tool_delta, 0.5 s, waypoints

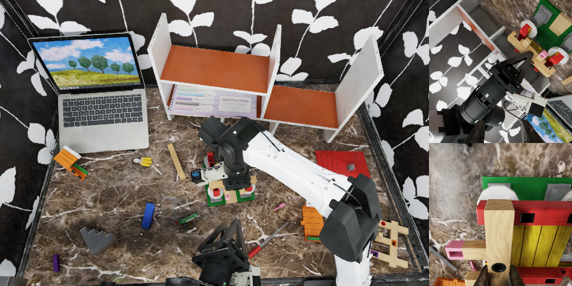R 55 697 267, 0 100 0, -16 0 99, 18. L 36 581 119, 29 36 89, -68 73 -7, 37. Camera 818, 0 87 49, 100 -1 0

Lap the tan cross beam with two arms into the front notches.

R501500512499501500484 L500500500500500500501
